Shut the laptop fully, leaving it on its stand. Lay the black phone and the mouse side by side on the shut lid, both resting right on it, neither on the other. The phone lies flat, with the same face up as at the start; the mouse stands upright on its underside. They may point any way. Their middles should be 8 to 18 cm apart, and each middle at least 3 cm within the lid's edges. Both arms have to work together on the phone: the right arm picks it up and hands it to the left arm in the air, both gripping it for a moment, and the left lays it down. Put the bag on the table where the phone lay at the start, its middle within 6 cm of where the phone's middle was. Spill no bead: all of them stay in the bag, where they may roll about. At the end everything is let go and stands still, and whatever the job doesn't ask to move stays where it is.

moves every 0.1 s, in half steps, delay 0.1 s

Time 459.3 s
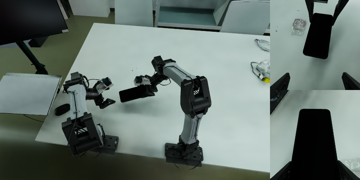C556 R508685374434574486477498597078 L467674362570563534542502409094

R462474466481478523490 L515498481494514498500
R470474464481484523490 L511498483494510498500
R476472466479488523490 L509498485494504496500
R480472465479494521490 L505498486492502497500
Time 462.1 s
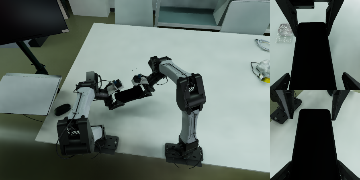C556 R502681370429565472465502594078 L481680362575562523532497405094

L503524510503494508500
L501522510501494508500
L497520512501494508500
L495520508500494506500
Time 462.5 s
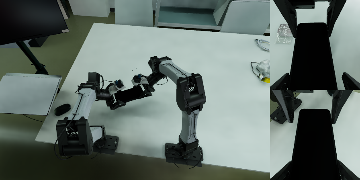C556 R502681370429565472465502594078 L483681362575562524532498405094

L492520507500494506500
L492520505500496506500
L492518507500496506500
L492514507500496506460
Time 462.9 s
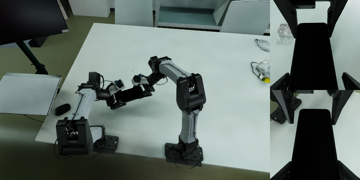C556 R502681370429565472465502594078 L483681362574562524533498405094

L494510504500496506460
L496506500500498504460
L496506498498498504460
L496506498498498504460
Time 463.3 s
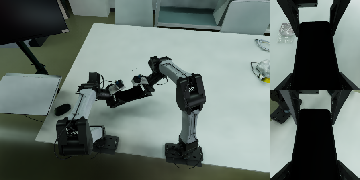C556 R502682370429565472464502593078 L482682363573563526533499406078

L498506498
L498506498
L498506498
L498506498
L498506498
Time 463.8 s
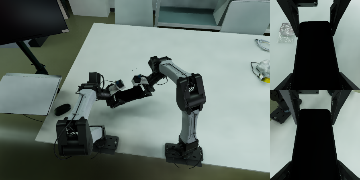C556 R502682370429565472464502593078 L482682363573563526533500406078

L498506498
L498506498
L498506498
L498504496
